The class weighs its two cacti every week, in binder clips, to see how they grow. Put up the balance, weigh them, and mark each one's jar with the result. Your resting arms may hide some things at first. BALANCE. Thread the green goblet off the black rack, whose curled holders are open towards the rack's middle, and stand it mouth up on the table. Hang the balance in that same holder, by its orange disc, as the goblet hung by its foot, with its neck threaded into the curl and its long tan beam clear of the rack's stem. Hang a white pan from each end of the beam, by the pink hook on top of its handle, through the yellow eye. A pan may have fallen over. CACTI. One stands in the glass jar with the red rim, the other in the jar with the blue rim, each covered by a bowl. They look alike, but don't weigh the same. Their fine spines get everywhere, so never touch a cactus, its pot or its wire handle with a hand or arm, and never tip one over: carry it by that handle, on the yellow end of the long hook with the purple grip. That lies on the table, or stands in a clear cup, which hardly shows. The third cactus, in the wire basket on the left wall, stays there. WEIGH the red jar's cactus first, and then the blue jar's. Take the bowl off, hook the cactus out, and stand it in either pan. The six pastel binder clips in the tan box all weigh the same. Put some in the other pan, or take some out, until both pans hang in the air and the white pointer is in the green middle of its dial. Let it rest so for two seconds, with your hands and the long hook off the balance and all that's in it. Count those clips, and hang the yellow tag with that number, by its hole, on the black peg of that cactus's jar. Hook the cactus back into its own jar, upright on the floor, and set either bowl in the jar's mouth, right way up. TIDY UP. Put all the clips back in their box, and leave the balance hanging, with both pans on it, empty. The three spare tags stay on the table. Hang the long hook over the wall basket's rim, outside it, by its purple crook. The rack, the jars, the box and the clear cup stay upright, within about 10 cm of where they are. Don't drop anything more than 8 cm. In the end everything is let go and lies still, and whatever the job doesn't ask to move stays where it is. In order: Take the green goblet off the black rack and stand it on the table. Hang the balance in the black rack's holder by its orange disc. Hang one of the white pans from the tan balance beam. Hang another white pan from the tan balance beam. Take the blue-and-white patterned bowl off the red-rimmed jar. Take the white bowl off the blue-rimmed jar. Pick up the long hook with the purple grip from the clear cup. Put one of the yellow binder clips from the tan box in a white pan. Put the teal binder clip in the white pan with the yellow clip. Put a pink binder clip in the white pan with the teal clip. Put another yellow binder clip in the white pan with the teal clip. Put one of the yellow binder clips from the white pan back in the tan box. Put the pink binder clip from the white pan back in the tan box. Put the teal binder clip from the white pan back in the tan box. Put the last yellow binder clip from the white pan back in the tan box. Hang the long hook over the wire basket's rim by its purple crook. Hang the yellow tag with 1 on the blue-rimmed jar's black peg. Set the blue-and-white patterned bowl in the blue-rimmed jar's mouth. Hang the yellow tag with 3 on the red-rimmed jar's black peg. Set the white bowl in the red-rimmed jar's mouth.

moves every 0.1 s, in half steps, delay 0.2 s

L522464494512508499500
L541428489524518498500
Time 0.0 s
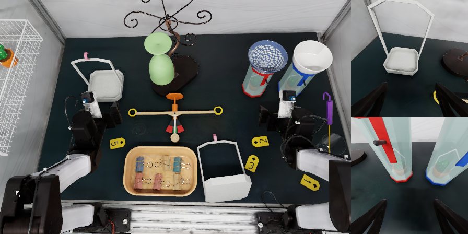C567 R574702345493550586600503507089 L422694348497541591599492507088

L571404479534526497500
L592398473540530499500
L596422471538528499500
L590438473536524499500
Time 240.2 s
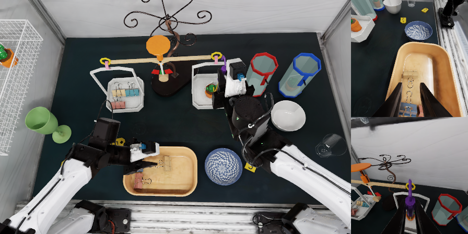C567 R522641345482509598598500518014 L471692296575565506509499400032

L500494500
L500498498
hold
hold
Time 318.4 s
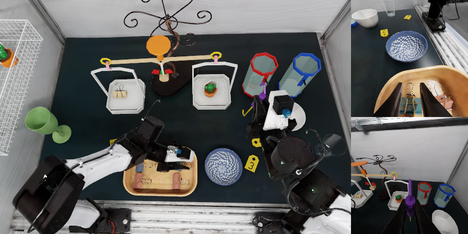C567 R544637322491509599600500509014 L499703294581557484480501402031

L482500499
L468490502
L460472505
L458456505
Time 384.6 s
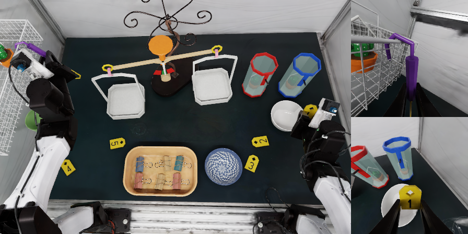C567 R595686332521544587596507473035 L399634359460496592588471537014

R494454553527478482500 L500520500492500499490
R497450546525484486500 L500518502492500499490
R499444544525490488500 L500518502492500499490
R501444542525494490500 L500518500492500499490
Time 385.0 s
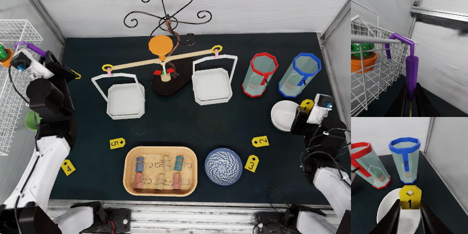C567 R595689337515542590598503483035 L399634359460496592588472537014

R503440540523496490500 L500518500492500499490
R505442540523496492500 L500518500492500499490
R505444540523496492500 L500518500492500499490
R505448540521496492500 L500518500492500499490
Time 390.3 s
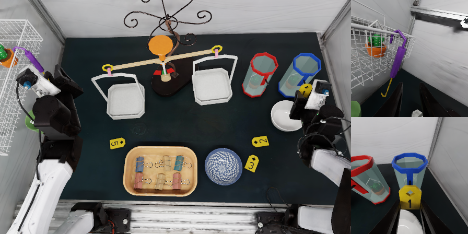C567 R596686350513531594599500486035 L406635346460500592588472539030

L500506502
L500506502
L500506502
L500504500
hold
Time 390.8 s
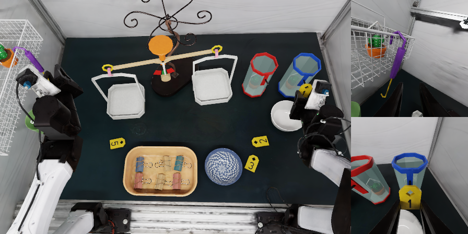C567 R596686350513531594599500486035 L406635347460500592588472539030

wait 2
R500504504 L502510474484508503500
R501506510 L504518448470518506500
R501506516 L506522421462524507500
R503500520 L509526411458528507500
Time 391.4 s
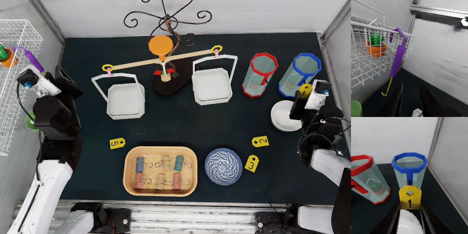C567 R596687350513532594599500486035 L406636344462505592589476538030

R503490516 L513532437462524505500
R503488516 L518538441460526505500
R503490516 L519536432460528505500
R503492518 L515526433464524505500
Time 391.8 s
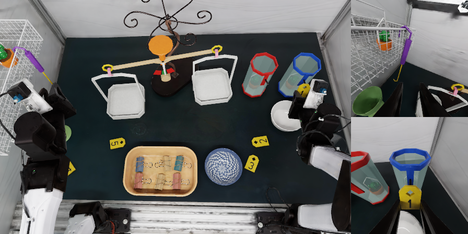C567 R596689351513533593599500486035 L406639332471518594593484532030

R503494518 L520514422468526504500
R503498518 L524516418464530505500
R503498514 L521518426468526504500
R503498516 L522524422464528503500
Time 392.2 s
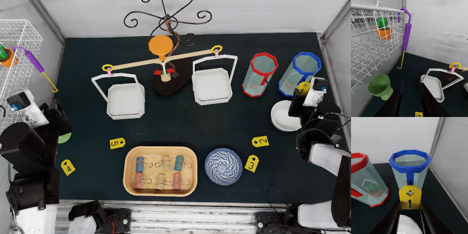C567 R596689354513532594599500486035 L405641319479533592597492525030

R503498516 L528530420460532501500
R503498514 L527522432468528500500
R503496510 L531518435470530500500
R502494506 L536522443470530498500
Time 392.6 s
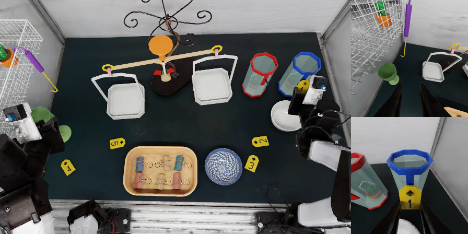C567 R596689356513532594599500486035 L404644309483547587598498520030

R502494504 L528516444470528498500
R500494504 L527510458478524498500
R500494504 L529510464482522497500
R502494504 L528508468484520497500
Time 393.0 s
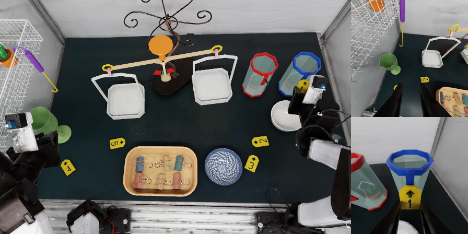C567 R596689356513532594599500486035 L406648301492560579600501510030

R502496502 L524502468486516497500
L518498473488514499500
L518500475490514497500
L518498477490512497500
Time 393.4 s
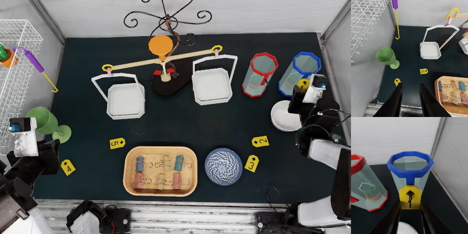C567 R596689356513531594599500486035 L407649297496566575600502504030

L516498477490512497500
L519494483494510496500
L517492487498508496500
L518490493502506496500
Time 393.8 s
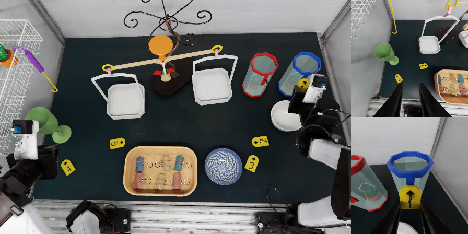C567 R596689356513531594599500486035 L407650294498571570600503500030

L514488495
L512488497
L512488499
L510490499
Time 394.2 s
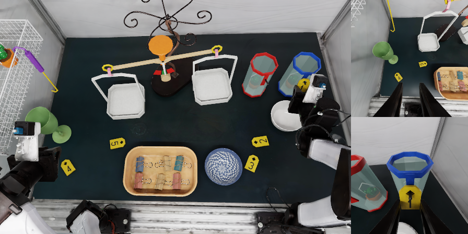C567 R596689356513531594599500486035 L408650293500571570600502498030

L508492499
L504496500
hold
hold
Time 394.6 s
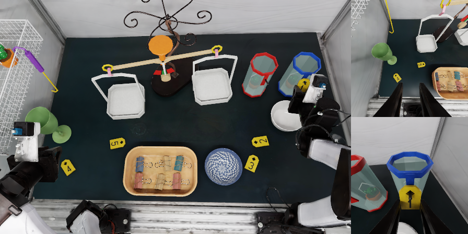C567 R596689356513531594599500486035 L410649293502570571600501497030

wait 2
R500502502
R500502506
R500502506
R500498504
R500494504502500500514
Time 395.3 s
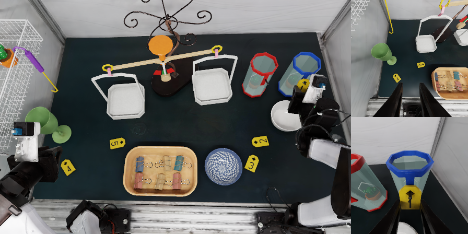C567 R596690356513532594599500486035 L410649293502570571600501497030

R500494504502500500514
R500494504502500500510
R500494504
R500496502
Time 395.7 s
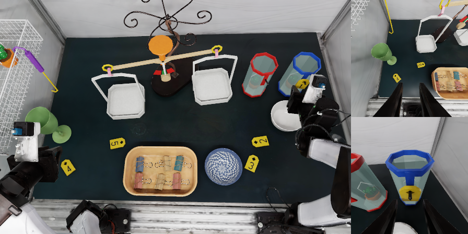C567 R597689357513532594599500486048 L410649293502570571600501497030

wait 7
R496494478
R495488458
R487484437498502502500
R482486425494502504500
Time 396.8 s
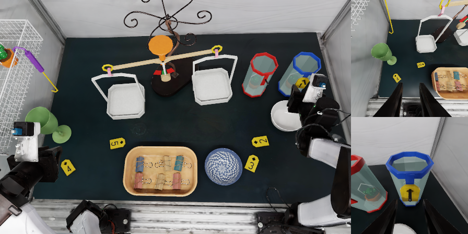C567 R596688356513531594599500486048 L410649293502570571600501497030

R470502424487504511494
R456524425477504518494
R442548426468506524494
R438562424460510531500
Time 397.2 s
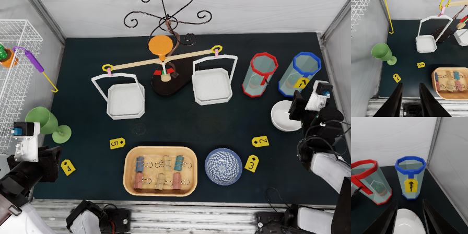C567 R592682346513529595599503485043 L410649294501570571600501497030

R455564435462512527500
R459564429460514527500
R460564421458516527500
R460554427462514525500
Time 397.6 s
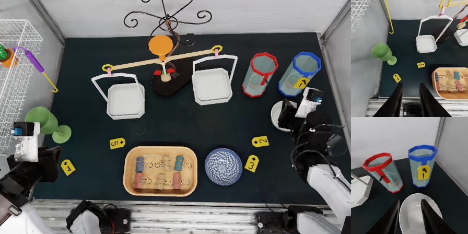C567 R582685339510542590597514483041 L410649294501570571600501497030

R460546421462514525500
R462544417460516523500
R464532422463514521500
R464520420465516521500
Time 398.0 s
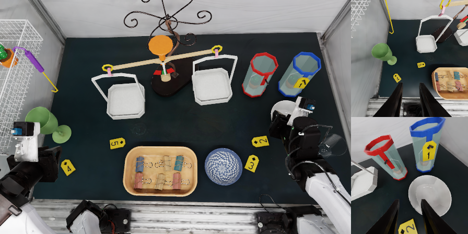C567 R573690329506556583594524477040 L410649293501570571600501497030

R468520414463518521500
R465518410463516521500
R469516406463516521500
R473514404463518519500
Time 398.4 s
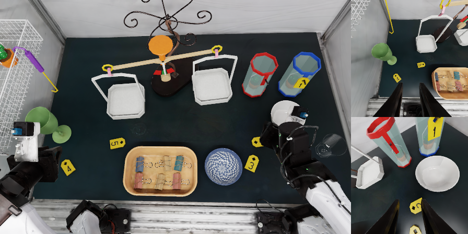C567 R564689319500566575590532471040 L410649293501570571600501497030

R473512402463516517500
R476508399463518517500
R480506397461518515500
R482506397463518515500
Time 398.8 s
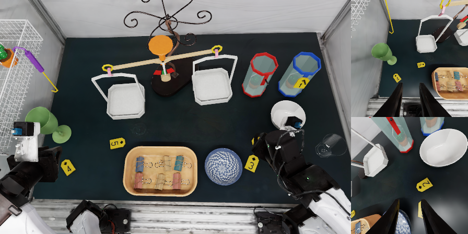C567 R555688307493576565585539464040 L410649293501570571600501497030

R482508397461518515500
R484512397461520515500
R491512410465520513500
R490524417463518515500
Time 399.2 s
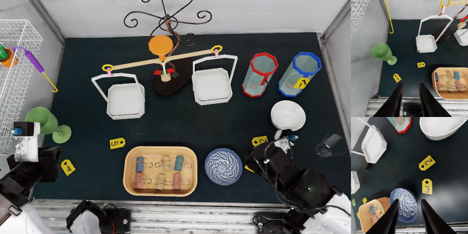C567 R547687294486584553579542456040 L410649293501570571600501497030

R489532427465518517500
R487534435467514516500
R492540450471512512500
R499548462475510508500
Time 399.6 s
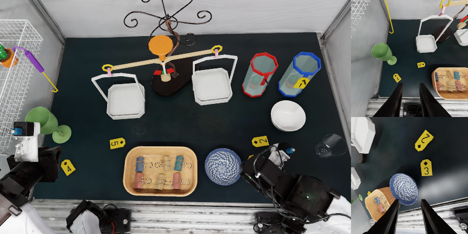C567 R541688285478588543571544445040 L410649293501570571600501497030

R502548470478508506500
R500540476482504505500
R499534480484502505500
R501532484486502503500
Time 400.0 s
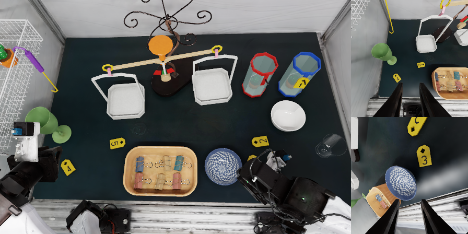C567 R539693281474590536566543438040 L410649293501570571600501497030

R503532484488502501500
R505532484488502501500
R507532483488502499500
R509526485490500497500
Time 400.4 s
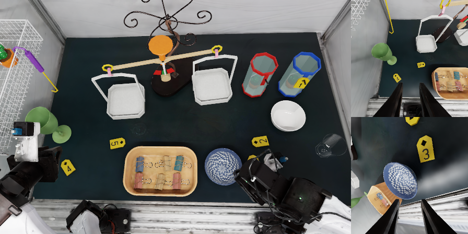C567 R537695281470590533563544436040 L410649293501570571600501497030

R513522487492500497500
R515520487492500495500
R517520487493500492500
R519520487493500492500
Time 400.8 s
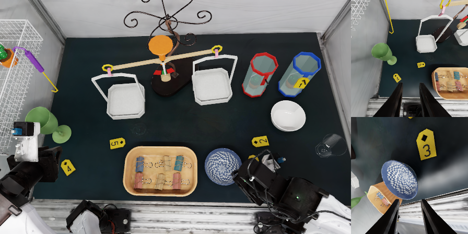C567 R536696280468590531562545435040 L410649293501570571600501497030

R519518487493500492500
R517518487493500492500
R513512489495500492500
R510508493
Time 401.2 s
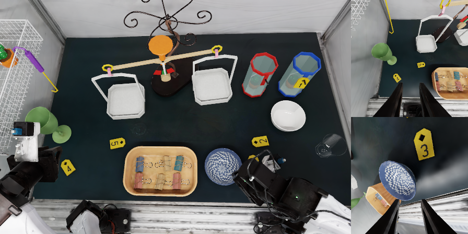C567 R537698279470591530562542434040 L410649293501570571600501497030

R508504495
R506502498
hold
hold
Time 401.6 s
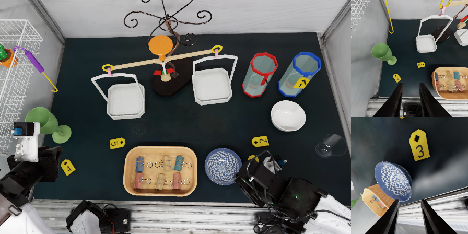C567 R538699279472592529563540434040 L410649293501570571600501497030

hold
hold
R499516510
R495528514
R493526517
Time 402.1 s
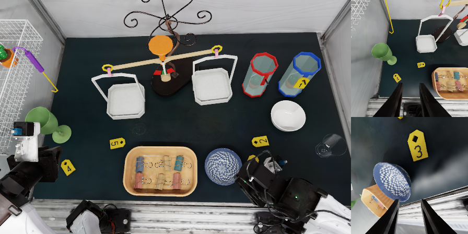C567 R539699278472592528563540433040 L410649293501570571600501497030

R487520519506498504500
R482512521507496508500
R481512519506496506500
R483506517506496506500
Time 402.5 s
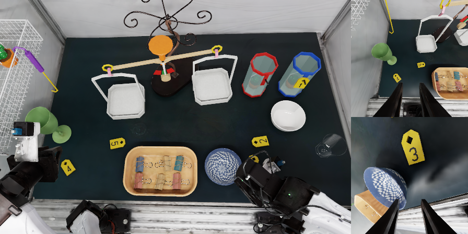C567 R539705279475593527564537432040 L410649293501570571600501497030

R481506515506496506500
R483508513504496506500
R483510513504496506500
R483510515504496506500
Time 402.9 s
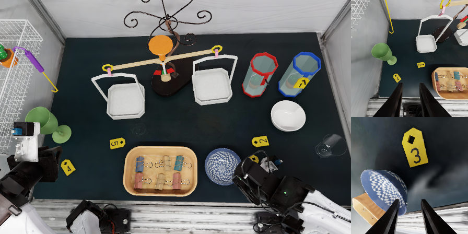C567 R538708281475593528564538432040 L410649293501570571600501497030

R485504513504496506500
R487498511504496506500
R487494509504496506500
R488494507502496506500
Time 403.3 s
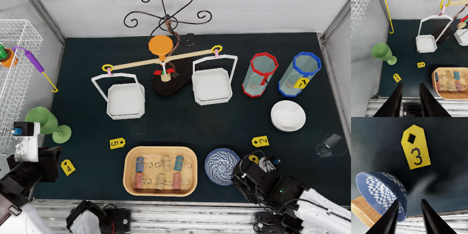C567 R538710282475592528564538433040 L410649293501570571600501497030

R490496505
R490496505502498504460
R492496503502498504460
R494498502500498502482
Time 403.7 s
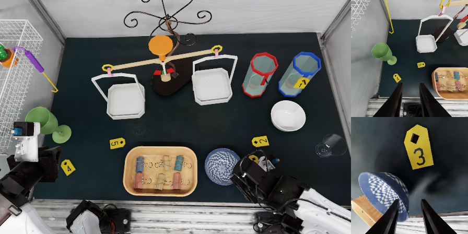C567 R537709282473592529563540434018 L410649293501570571600501497030

R496498502
R496498500
R496498500
hold
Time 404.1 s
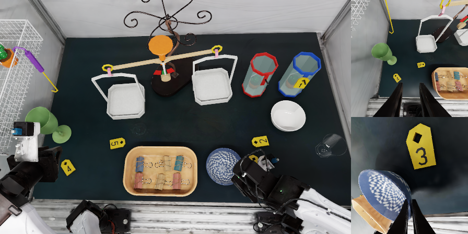C567 R537709282473592529564540434005 L410649293501570571600501497030

R496498500
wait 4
R500482500
R500466500
R500452500
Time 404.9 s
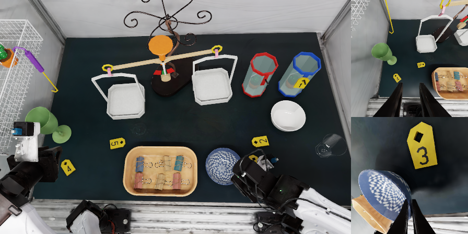C567 R537709282473592528564539434005 L410649293501570571600501497030

R496440506
R497430510506504506496
R501428512504506504496
R514422525500518506496
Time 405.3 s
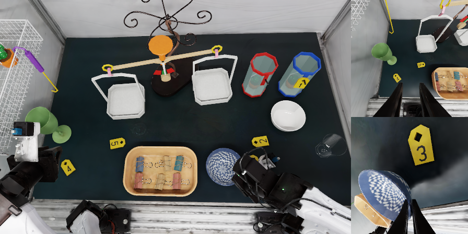C567 R536703282473593527564538434005 L410649293501570571600501497030

R527414538496532506496
R540414553497542508496
R544418557494544506496
R551430562496546504496
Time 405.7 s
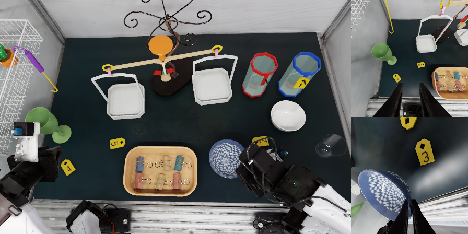C567 R540689289474592530551539423005 L410649293501570571600501497030

R553436564496544502496
R551442564500542502496
R549444565502540500496
R536454549504530500496
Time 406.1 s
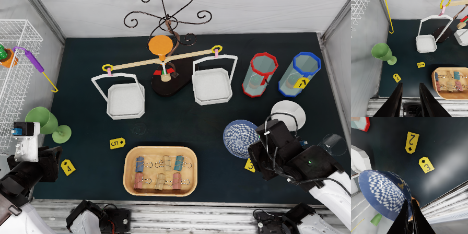C567 R548681298480593531533536413005 L410649293501570571600501497030

R538456553506530500496
R544454559508534497496
R542458555508532497496
R545454561510532495496
